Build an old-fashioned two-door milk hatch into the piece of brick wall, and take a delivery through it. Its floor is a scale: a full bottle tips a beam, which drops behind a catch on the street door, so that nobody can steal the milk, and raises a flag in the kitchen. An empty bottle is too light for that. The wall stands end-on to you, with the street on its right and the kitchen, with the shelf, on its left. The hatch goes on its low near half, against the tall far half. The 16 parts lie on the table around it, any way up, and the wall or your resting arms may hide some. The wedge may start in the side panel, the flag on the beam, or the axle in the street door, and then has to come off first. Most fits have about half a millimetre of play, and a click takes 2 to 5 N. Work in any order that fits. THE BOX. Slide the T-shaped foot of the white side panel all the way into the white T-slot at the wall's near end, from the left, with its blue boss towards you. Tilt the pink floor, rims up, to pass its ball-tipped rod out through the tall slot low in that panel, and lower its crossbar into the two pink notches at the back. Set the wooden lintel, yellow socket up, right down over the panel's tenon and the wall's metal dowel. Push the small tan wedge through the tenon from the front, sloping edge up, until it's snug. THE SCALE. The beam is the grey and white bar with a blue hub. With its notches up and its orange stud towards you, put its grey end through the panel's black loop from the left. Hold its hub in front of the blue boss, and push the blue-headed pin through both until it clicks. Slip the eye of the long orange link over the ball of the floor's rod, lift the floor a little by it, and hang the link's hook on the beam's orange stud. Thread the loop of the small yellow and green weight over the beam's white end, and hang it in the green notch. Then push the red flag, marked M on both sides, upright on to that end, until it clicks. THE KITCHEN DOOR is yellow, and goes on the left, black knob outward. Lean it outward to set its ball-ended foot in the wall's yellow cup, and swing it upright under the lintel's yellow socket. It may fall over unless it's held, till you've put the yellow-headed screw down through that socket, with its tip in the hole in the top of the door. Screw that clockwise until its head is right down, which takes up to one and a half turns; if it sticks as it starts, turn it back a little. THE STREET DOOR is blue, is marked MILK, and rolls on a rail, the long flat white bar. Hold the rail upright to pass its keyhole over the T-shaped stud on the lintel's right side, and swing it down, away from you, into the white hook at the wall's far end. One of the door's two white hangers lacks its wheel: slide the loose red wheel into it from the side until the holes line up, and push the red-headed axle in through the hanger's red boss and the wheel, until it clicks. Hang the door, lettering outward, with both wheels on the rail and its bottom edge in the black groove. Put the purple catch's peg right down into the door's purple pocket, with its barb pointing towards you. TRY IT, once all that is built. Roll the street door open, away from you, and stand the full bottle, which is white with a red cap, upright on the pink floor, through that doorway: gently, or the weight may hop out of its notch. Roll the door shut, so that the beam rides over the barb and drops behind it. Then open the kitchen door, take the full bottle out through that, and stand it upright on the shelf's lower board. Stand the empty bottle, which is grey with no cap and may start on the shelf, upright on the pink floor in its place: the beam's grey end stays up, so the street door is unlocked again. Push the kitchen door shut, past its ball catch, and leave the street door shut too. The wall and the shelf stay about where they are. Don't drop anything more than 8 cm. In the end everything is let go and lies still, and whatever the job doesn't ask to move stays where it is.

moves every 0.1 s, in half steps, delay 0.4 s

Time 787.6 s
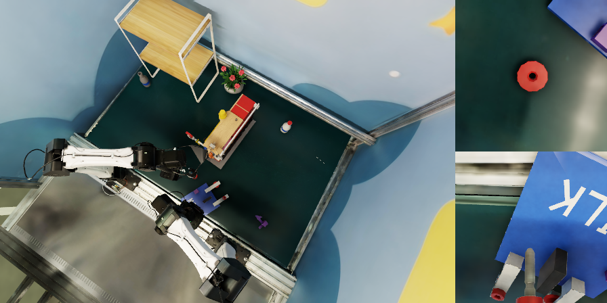C578 R473729235532594510422520559014 L451731276531594489469499405047

hold
hold
L522522498500498493500
L545542493501496487500
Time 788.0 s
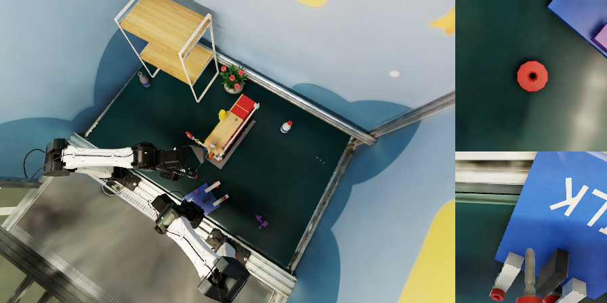C578 R474730235533594510422521559014 L451731276531594489469499405047

L543542494501496487500
L533552493500496493500
L527548490500496493500
L523552488
L512542490
L509534492502500499500
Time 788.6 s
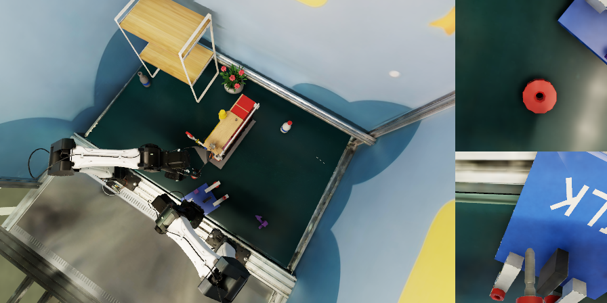C578 R474730235533594510422521559014 L456736276533594489470500405047

L507528493500500500500
L504530491
L498530489499500503500
L496528490
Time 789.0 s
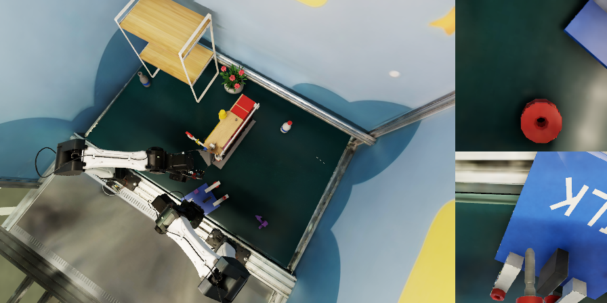C578 R474730235533594510422521559014 L458742275534594489471500404047

L496528490501500502500
L494528490500500504500
L494528490
L495522492
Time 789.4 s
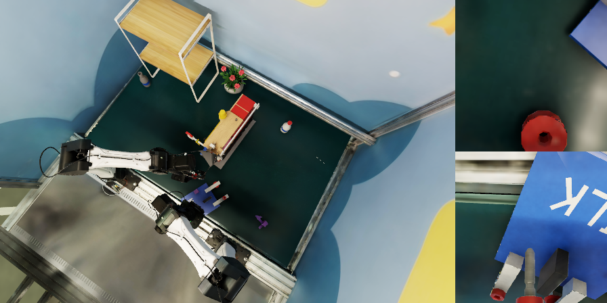C578 R474730235533594510422521559014 L459746275534594489471499404047

L496516493
L493514493
L493512493
L491512494
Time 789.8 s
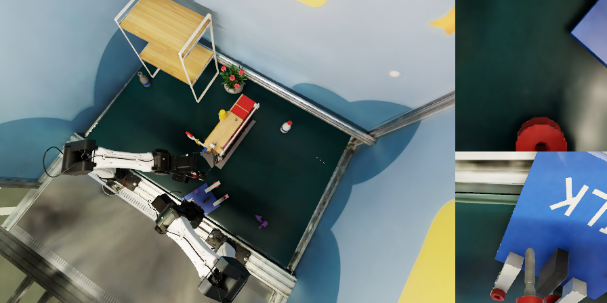C578 R474730235533594510422521559014 L459748275532594489471499404047

L491512494
L492510495
L496506498
hold
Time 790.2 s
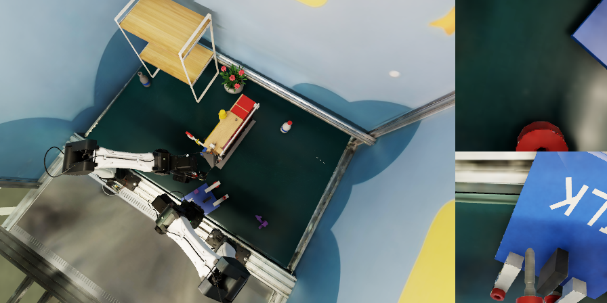C578 R474730235533594510422521559014 L460749275532594489471499404047

hold
hold
L499500498500502500477
L499500498500502500477
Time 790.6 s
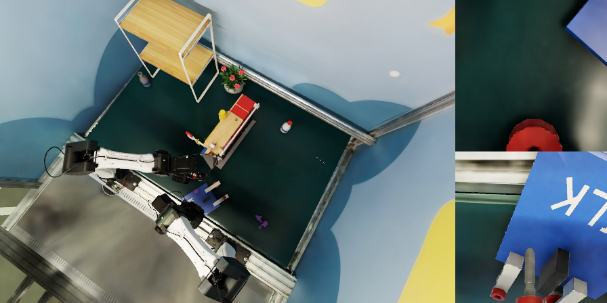C578 R474730235533594510422521559014 L459750274532594490471499404047

L499500498500502500462
L500500500500502500474
L500500500500502500476
L500500500500500500476
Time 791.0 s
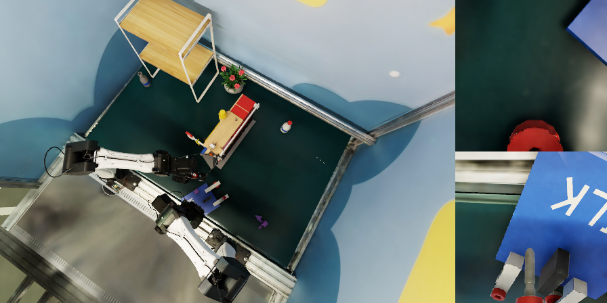C578 R474730235533594510422521559014 L459750274532594490471499404032

L500500500500500500476
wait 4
L486474497500506507490
L473448491500510514490
L499420477500528514490
L532394461498542508490
L558406449495550503490
